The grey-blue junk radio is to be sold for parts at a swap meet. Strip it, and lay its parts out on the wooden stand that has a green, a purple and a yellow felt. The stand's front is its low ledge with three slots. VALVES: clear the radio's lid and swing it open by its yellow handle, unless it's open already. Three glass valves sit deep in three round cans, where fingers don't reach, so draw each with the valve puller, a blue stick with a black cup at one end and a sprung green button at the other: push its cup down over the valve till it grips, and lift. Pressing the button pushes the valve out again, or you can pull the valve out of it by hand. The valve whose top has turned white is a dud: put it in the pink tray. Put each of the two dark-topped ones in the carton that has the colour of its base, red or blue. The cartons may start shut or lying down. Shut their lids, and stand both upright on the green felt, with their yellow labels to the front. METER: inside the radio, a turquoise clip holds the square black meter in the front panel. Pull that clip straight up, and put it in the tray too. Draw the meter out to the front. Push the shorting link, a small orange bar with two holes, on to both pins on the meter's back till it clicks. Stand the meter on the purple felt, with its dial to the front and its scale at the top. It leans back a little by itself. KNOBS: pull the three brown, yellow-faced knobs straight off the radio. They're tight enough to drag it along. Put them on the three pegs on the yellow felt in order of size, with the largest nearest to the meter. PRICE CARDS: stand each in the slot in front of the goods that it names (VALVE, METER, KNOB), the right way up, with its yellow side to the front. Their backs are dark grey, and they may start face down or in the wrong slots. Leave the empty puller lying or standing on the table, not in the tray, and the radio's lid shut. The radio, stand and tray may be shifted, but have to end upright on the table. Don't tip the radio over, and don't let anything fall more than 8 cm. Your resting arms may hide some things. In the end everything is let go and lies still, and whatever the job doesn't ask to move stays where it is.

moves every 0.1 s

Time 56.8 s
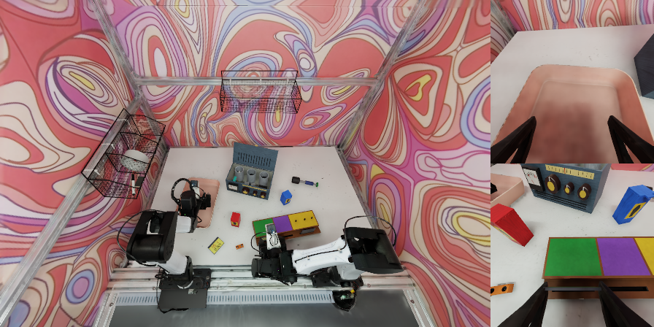C550 R524709322486558580599500517063 L439711378496552585600505502091

R500502499
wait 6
R499502499
R499502498
R499502498
R500502499
hold
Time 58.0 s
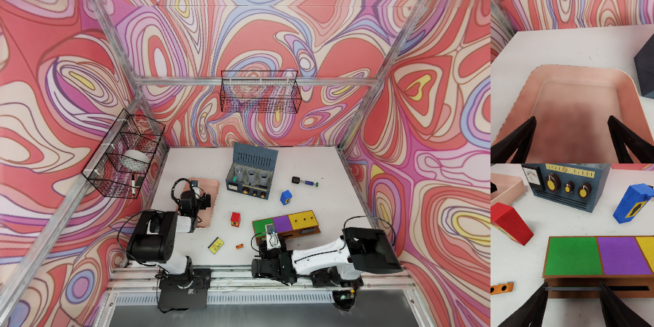C550 R524710321486559580599500517063 L439711378496552585600505502091

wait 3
R500503500
R501505500499500498490
R502506500
R502506500499500497490
R502508500499500496490
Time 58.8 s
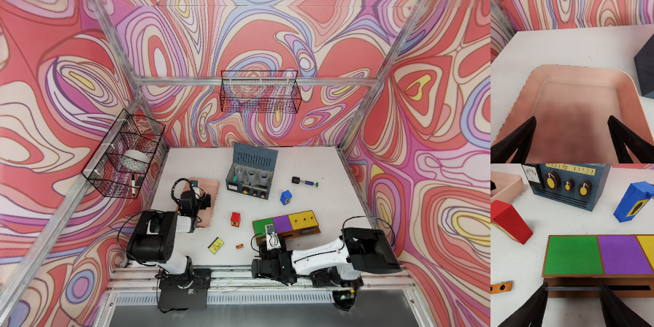C550 R524711321486559580598500517063 L439711378496552585600505502091

R503509500499500496490
R501508500499500498490
R500506500499500501490
R500506500
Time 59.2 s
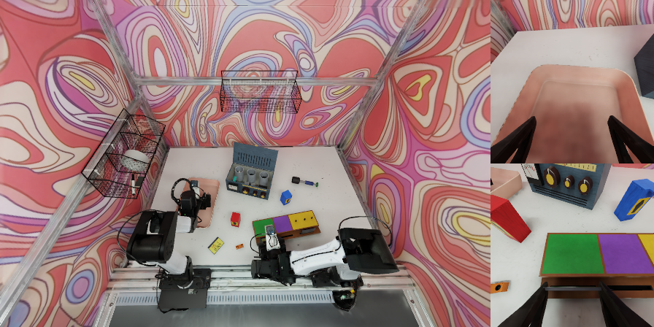C550 R524712321487559580598499517063 L439711378496552585600505502091

R501505500
R500505500
R500505500
R500505499
R500505499
R500505499
R501505500
R501506499
R501507498498499501490
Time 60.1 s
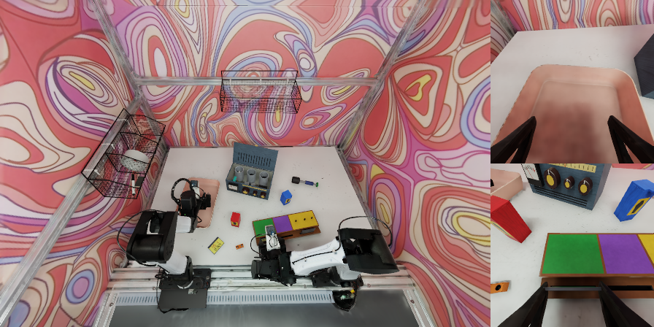C550 R524712321486558580598499517063 L439711378496552585600505502091

R501507498
R501507498497499500490
R501507498496499500490
R500507499496500500490
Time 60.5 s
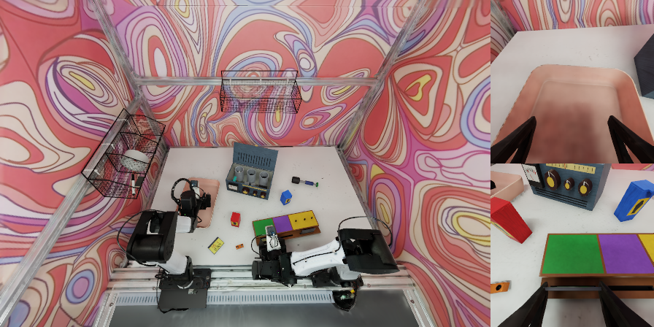C550 R524712321486557581598500518063 L439711378496552585600505502091

R500507498496500500490
R500507498496500499490
R500507498496499499490
R500507498496499499490
R500503499496499499490
R500500499496500500490
R500497499497500500490
R500494500497500500490
R500494500497500500490
R499493500
R499493500
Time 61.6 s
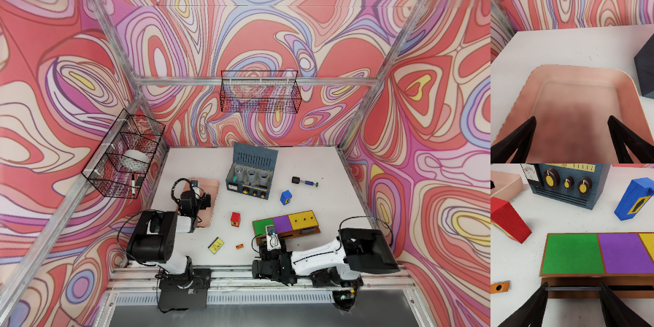C550 R524712321485558580598501517063 L439711378496552585600505502091

R499493500
R499493500
R499493500
R498493500
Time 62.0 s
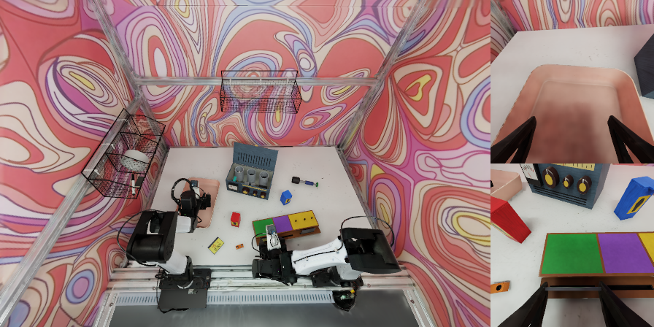C550 R524712321486559579599501517063 L439711378496552585600505502091

R498494499
R498496500
R499498500
R499498500
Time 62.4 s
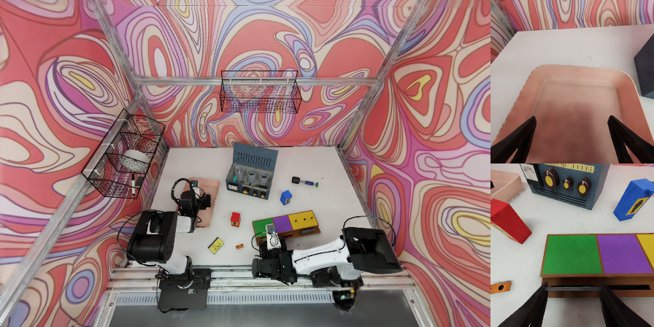C550 R524711321486560579599500517063 L439711378496552585600505502091

R498499500
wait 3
R500501501
R500503500500500499490
R501505500
R502506500500500497490
R502507501500500497490
R502508500500500496490
R501509500500500498490
R500510500500500499490
R501509500
R501509500
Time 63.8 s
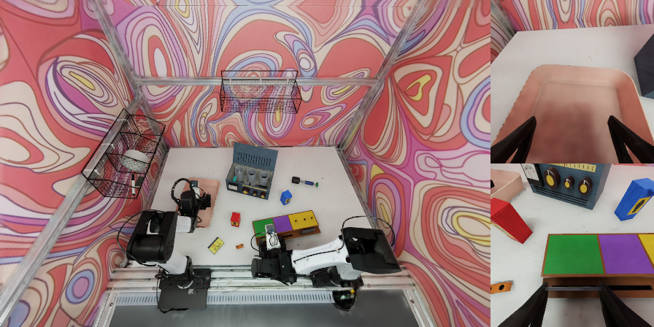C550 R524711321486560579599500517063 L439711378496552585600505502091

R502509500
R502509500
R502509500
R502508500
R503507501
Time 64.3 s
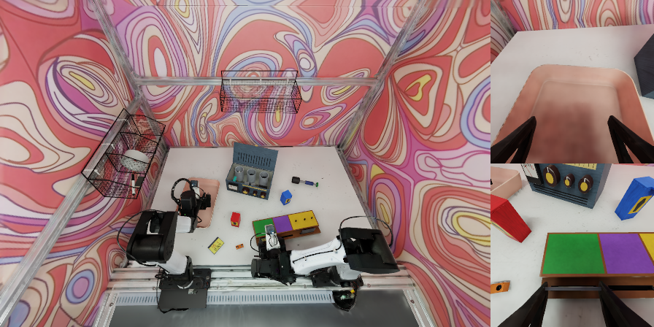C550 R524712321486560579599500517063 L439711378496552585600505502091

R503505500
R502505500
R502506499
R502506499500499501490
R502506499
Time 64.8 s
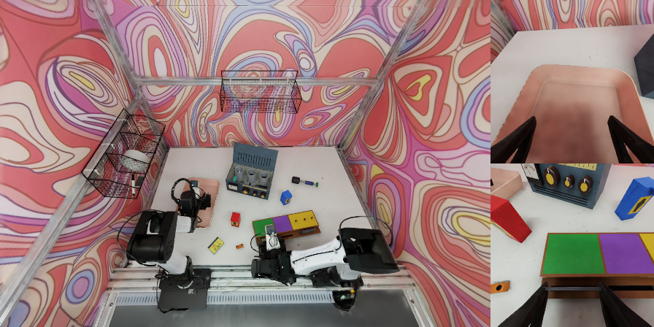C550 R524712321486559580598500517063 L439711378496552585600505502091

R502506499
R501506498
R501506498
R501506498
R502506499
R501506499
R501506498
R501503499
R500500500500500500490
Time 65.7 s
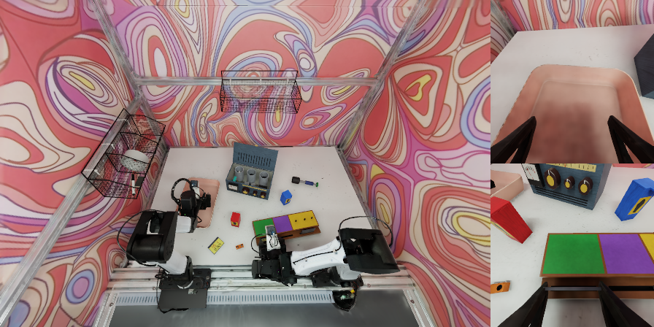C550 R524712321485558580598501518063 L439711378496552585600505502091

R502501500500500499517 L507501495495503500500
R504501500500500498517 L514503489490506501500
R507496495499501497513 L528489487489511501486
R510490491499502497500 L541474489490517501486
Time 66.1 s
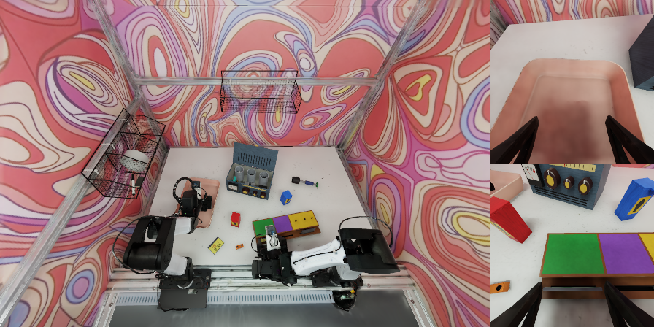C550 R524712321486558580599500517078 L444709375500557582600505496081

R506482488500502499500 L555460494492523501479
R499473486501501503500 L562457496491526502486
R494471503504505507494 L570463498490529502479
R493471520508509508494 L573468500490530502486
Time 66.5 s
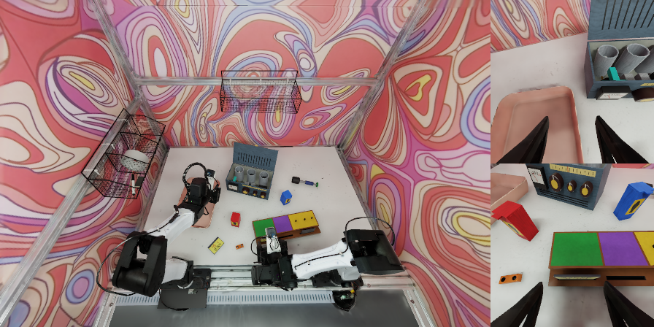C550 R523707318485559580599502517075 L464692378521558579595505470054

R494475545513515508487 L574476503490531503479
R493477563517520509490 L576483506490531503486
R492481574519523508483 L577491510491531504480
R491482576520525507488 L577493512492530503486
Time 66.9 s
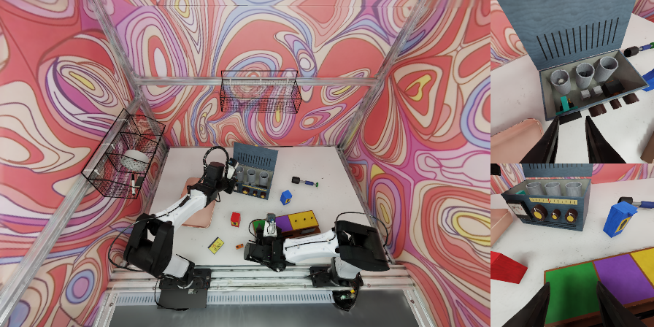C550 R522705337501549587600508495055 L489684384542563565582504443028

R488481569519522506486 L575498516493529502481
R488482562517520505492 L573501519494527501488
R492487550514515504492 L565504520495523501489
R495493542512512503500 L558504521497520500494
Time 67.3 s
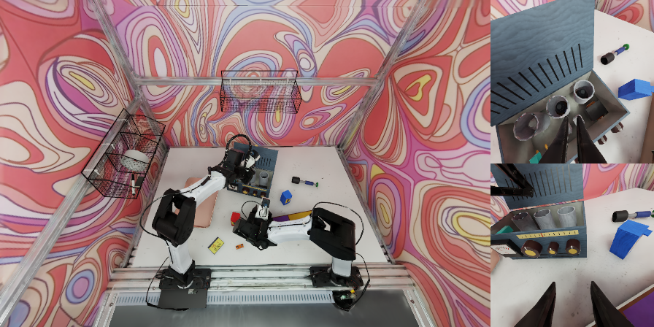C550 R518704355515540591596515478043 L509684393555566552568502426009

R502498528509508500500 L546509515497516500492
R503500518506505497500 L538515511497513501500
R502496509505503498500 L526518504497509501500
R501493506504502498500 L519518500498507501500
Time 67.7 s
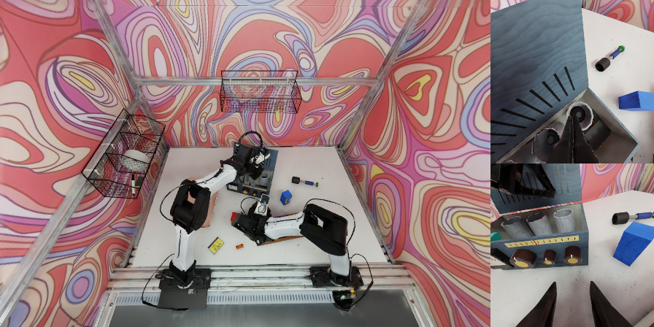C550 R519706361520537591595515473042 L521688400560566545559502419000

R501491505504502499500 L512511497498505500500
R502492504504502499500 L509502498500504499500
R502492504504502499500 L508497498500503499500
R502492503504503499500 L508495498501503498500
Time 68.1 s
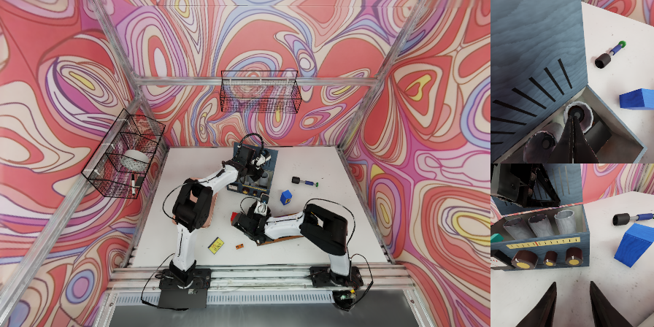C550 R519705362520535591595515474042 L522692399559568543558501418000

R502494503503502499500 L508495498501503498500
R501495502 L508495498501503498500
R502499501 L507496499501503499500
L505496500
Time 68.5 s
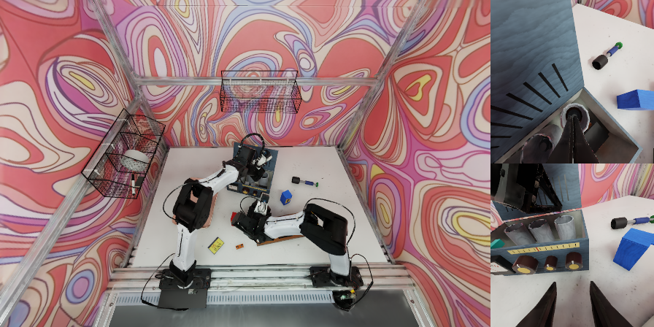C550 R519704362521533592595516472042 L524691399561567542556501417000

L502498501
hold
L499503499
L499503499
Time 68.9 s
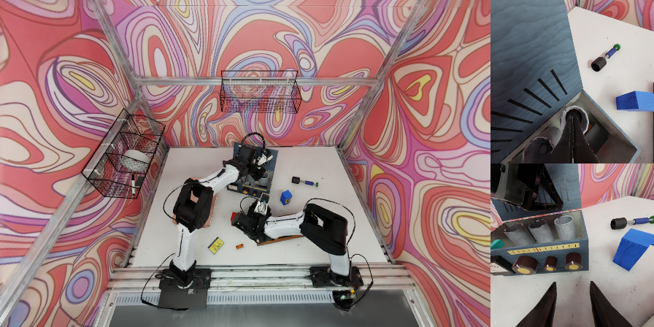C550 R519704362521533592595516472042 L524690399562567542555501417000

L499502500
L499502500
L499502500
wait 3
R500501507501500500500 L501507501
R500501514 L503512502500501500500
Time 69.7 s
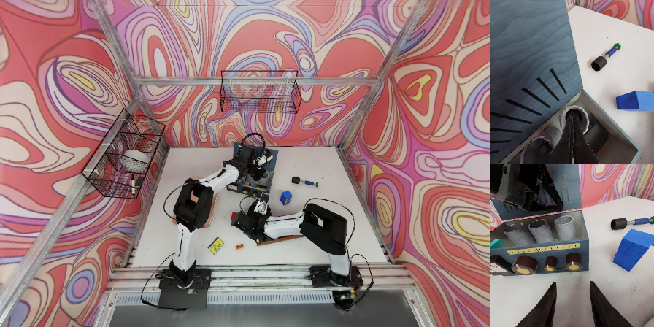C550 R519704363522533592595515472042 L524691399562567541555501417000

R501503520 L504517502
R502505522 L505518502
R501506519 L505517502
R500508516500498502500 L504517500500500500500
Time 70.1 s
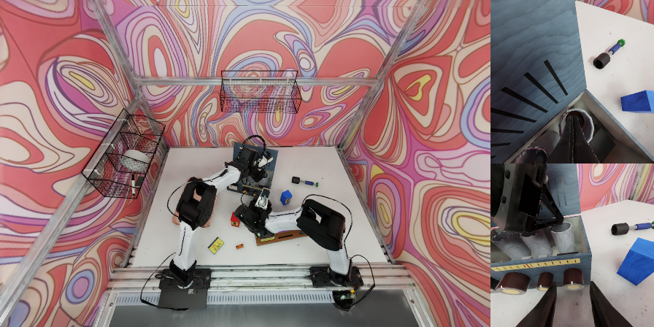C550 R521704370525530592594514470042 L525696400561567541555501416000

R500510512499497502500 L500523497498500501500
R501512510498497501500 L496527494495499503500
R500511505497497501500 L492531492494498504500
R498508502497497502500 L490535491493498506500
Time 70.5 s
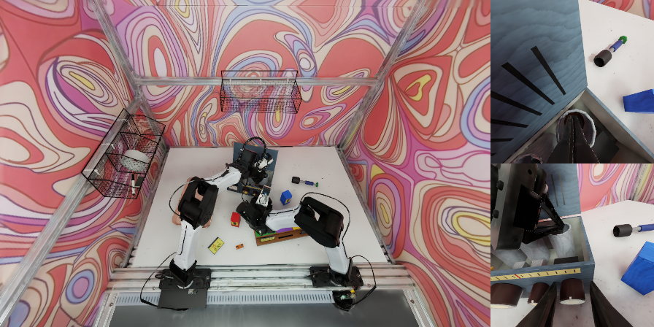C550 R523706374525530592594514470042 L526698400562568540555500416000

R497507499498497502500 L487543489491497508500
R497506498498497502500 L483551487488497510500
R497506498498497502500 L481555486487496511500
R497506498498497502500 L479560485486496512500
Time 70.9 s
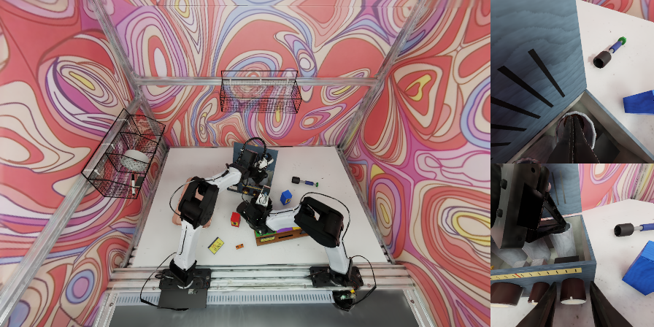C550 R522707374524531592594514470042 L526699400563567540554500416000

R498505498498498502500 L479559484486496512500
R498503499 L479559483486496512500
L479559482485496512500
L479559482485496513500
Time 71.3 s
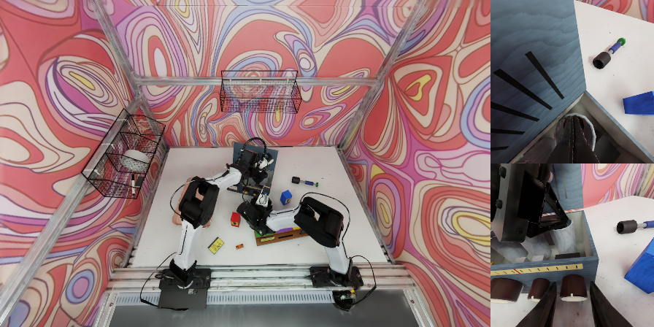C550 R522708374522533592595514472041 L527699400563566540554500416000

L479559482485496513500
L479559482485496513500
L478558482485496513500
L478558482485496512500
R501499500501500500472 L478558482485496513500
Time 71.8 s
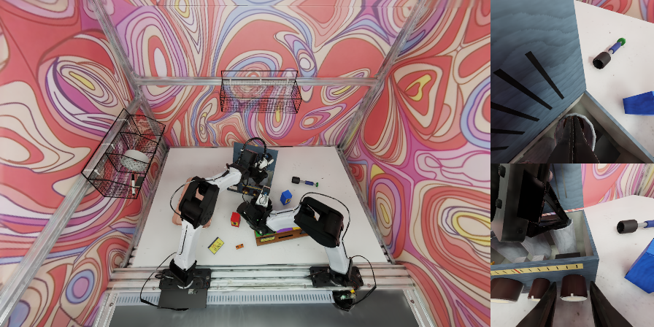C550 R522708373522533592595515472035 L527699400563566540554500416000

R501499500501500500472 L478559482485496513500
R500499500501500500485 L479558482485496512500
R499499500500500500485 L478558482485496512500
R500498500500500499486 L479558482485496512500
R498502496499499499490 L479559482485496513500
R496505492497498498490 L479558482485496513500
R496504487497499499490 L479558482485496512500
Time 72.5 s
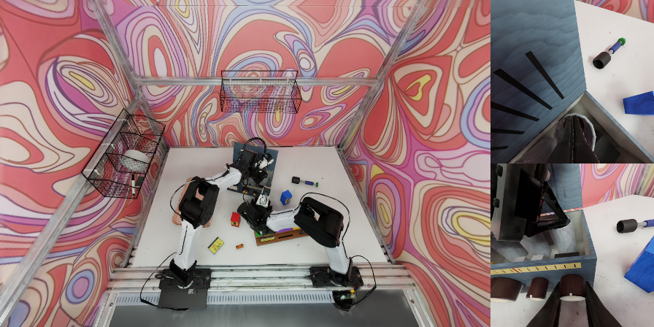C550 R522708373522533592595516471029 L527699400563566540554500416000

R496504481497500499490 L479559482485496512500
R495503477497500498490 L479558482485496512500
R495502473498500497490 L479559482485496513500
R495500478 L479559482485496513500
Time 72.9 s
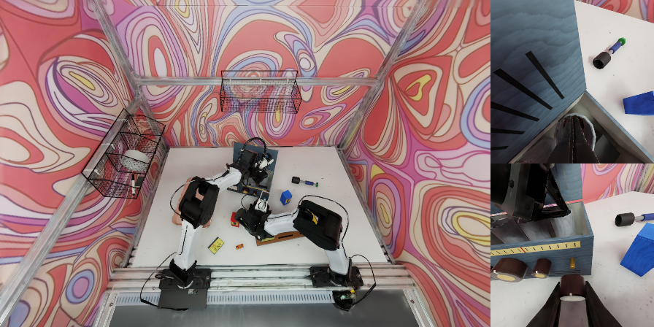C550 R520710368522534591595515472029 L527699400563566540554500416000

R497494487501501499490 L479559482485496512500
R499490495502502500490 L478559482485496512500
R499489498503502500490 L479558482485496512500
R499488500503502501490 L479558482485496513500
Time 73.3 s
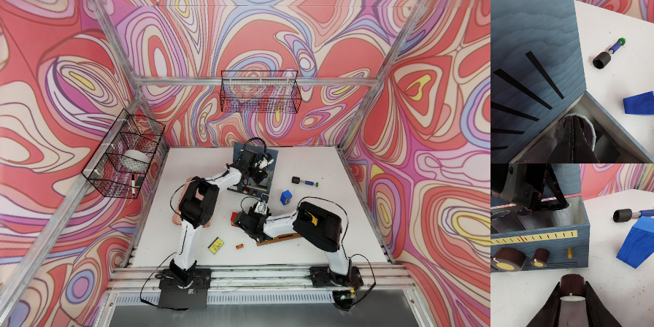C550 R520711364522536591595513472029 L527699400563566540554500416000

R498488500504502501490 L479558481485496513500
R498488500504502501490 L479558482485496512500
R497487500504502500490 L479559482485496512500
R498489501503501500490 L479559482485496512500
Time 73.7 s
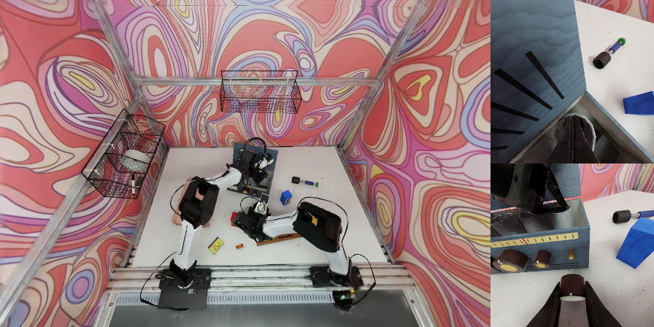C550 R519710364522535591595514471029 L527699400563566540554500416000

R499492501 L479558482485496512500
R501495500 L479558482485496513500
R501496500 L479558482485496513500
R501497500 L479558482485496512500
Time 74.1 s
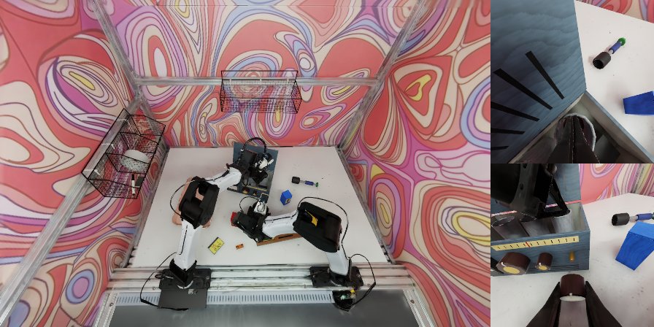C550 R520709365523534591595514471029 L527699400563566540554500416000

R500497500 L478558482485496512500
R500498500 L479559482485496513500
L479559481485496513500
L479558482485496512500
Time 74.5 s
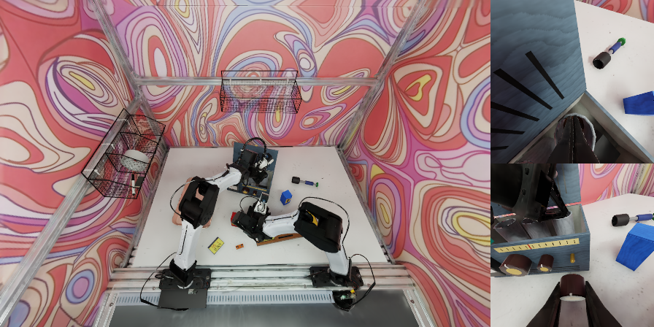C550 R519708365523533591595515471029 L527699400563566540554500416000

L478558482485496512500
L479558482485496512500
R503498496498500498490 L479559481485496513500
R506495493496501496490 L479558482485496513500
R508495491493500496490 L483547484488497510500
R508496490490500497490 L486535487491497508500
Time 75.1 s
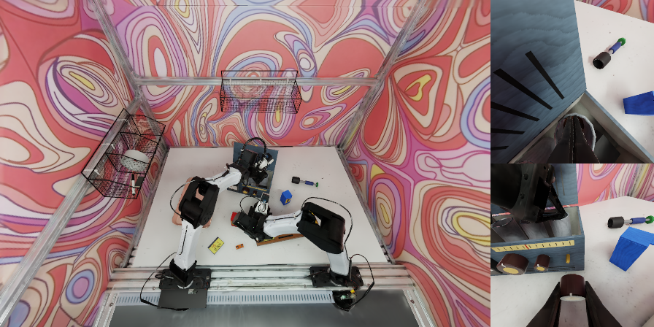C550 R521707363524535591595511470029 L527699400563566540554500416000

R510501489485500497490 L491522491494498505500
R513507487479499496490 L495508494497498503500
R524511481469501495490 L495501495498498502500
R534513476460502494490 L495495495499499501500
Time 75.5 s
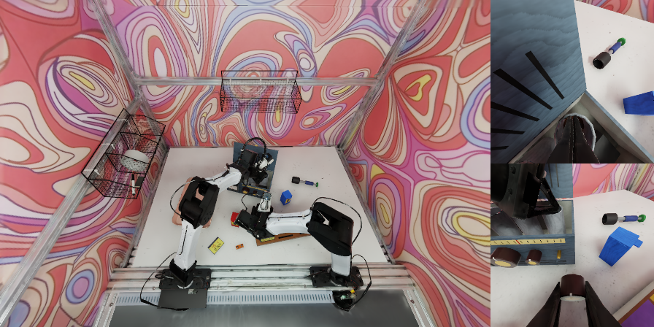C550 R524705360525546585595503470029 L527699400563566540554500416000

R543510472452503496490 L491484492498499502500
R547508468447503497490 L487474488496499503500
R547507463445502501490 L480462483497499503500
R544507460444501505490 L475451481
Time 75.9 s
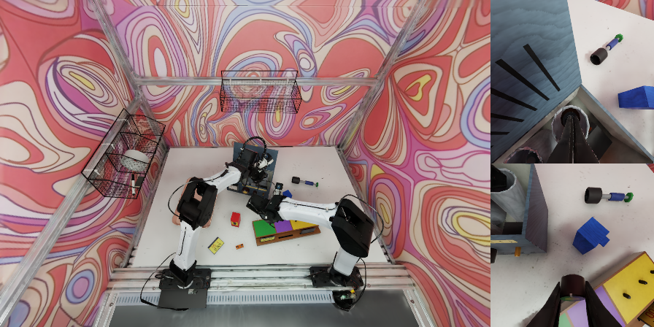C550 R538703356529575559594490466029 L525698398561570538554498416000

R541505459444501511490 L472452474499498502514
R538502459445502516490 L467462468497497503507
R535499460449503523490 L457483452491494507509
R532496461453505527490 L450500441486492510500
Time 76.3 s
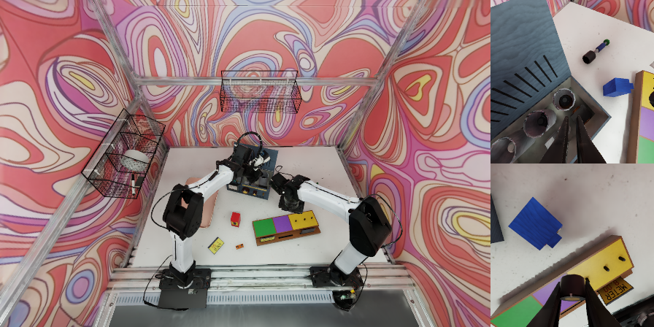C550 R556702350518598512592487463029 L517685387560572537554498416010

R527496467461505529490 L443509432484490513513
R521495474468505530490 L441509430485489514509
R515504478473505526490 L440510429485488514513
R513512479476506522490 L441513428486488515509
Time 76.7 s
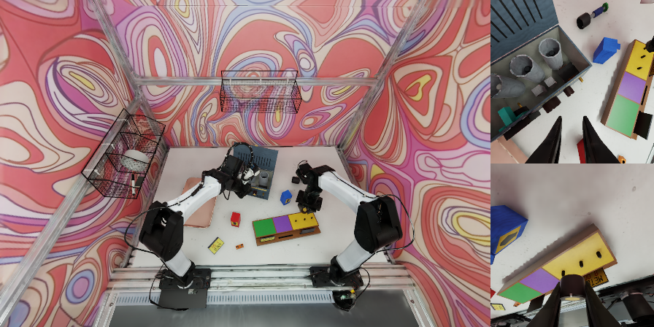C550 R568701347496599486589498455029 L502686366548582530560494420026

R505518480481504515490 L441518428486488516513
R498524480484502510490 L440523427486488517509
R492520482487500507490 L441526427486488517513
R491513488490500506490 L442529426486488517509
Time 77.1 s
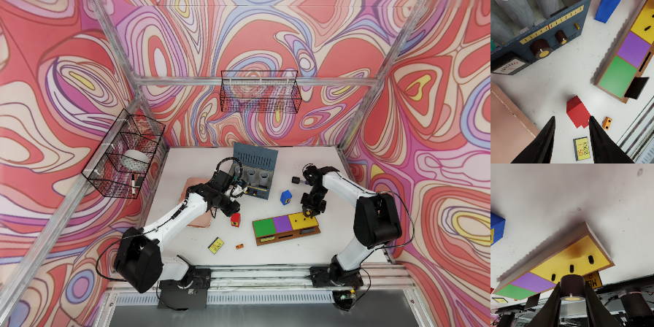C550 R571705345490597478588498453029 L486691346535591524568494427043

R491509491492501506490 L444531427487489517513
R492508490492501505490 L445533429487489517509
R492507490492501505490 L452532437489491516510
R492507489491501505490 L458530446491492514506
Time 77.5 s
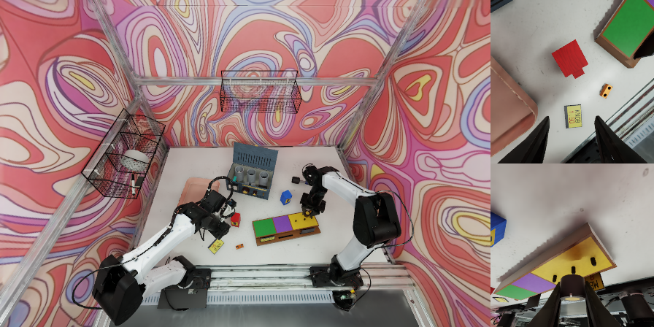C550 R571706345489597478588499453029 L474699326523596518572496431057

R493506489492501505490 L464529456493493512506
R495504491494501504490 L467529463494494511500
R498500493496501502490 L474528474495495510500
R499499496 L481527483496495508500
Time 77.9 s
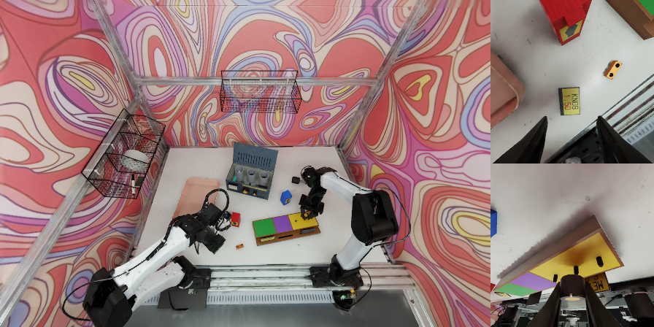C550 R569708343485595473588500453029 L468706317516598514574497433061

R501499497 L486519490497496507500
R501499498 L489513494498496505500
L491508496499497504500
L491507496499497504500
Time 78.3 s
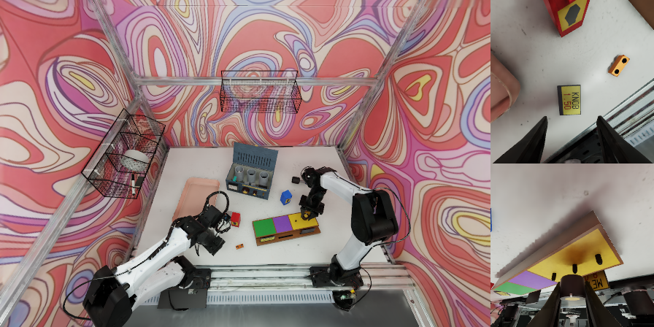C550 R569708342485595471588500453029 L467708316515598513574498433061

L490507495499497504500
L490507495499497504500
L491506495499497503500
L494503496499498502500
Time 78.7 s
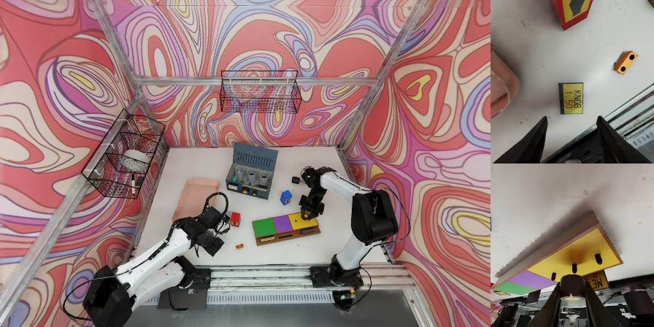C550 R569708342485595471588500453029 L465710316512598513576499435061

L496501498
L497501498
L497501497
L498501497
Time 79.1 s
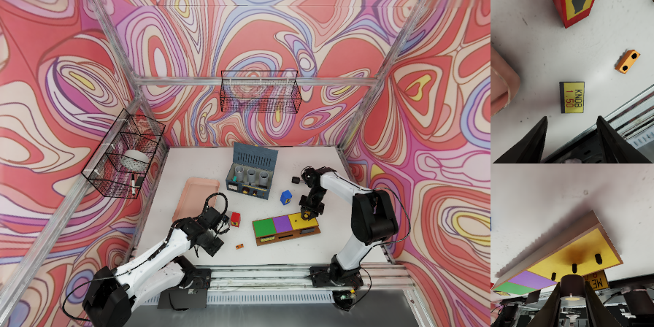C550 R569708342485595471588500453029 L465710315512598513576500435061

L499501498
hold
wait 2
R502502501501500499490
R503505500502500498490
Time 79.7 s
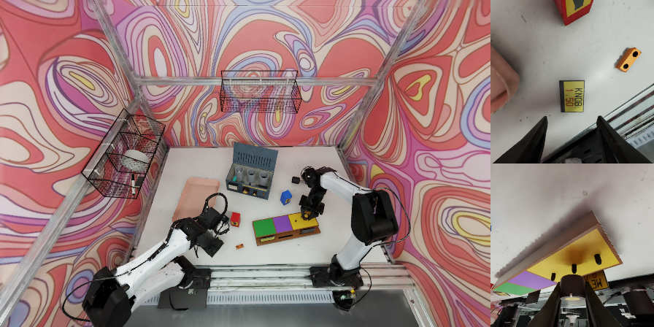C550 R569708342486595471588499453029 L465710315511599513576500435061

R502505500
R501504500
R501503501
R500503501
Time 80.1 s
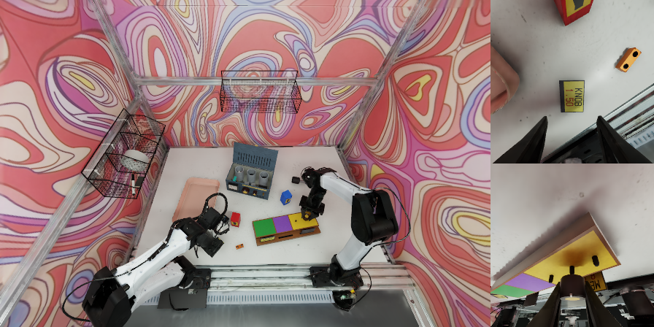C550 R570708342487595471588498453029 L465710315511599513576500435061

R500502501
R500502500
hold
hold
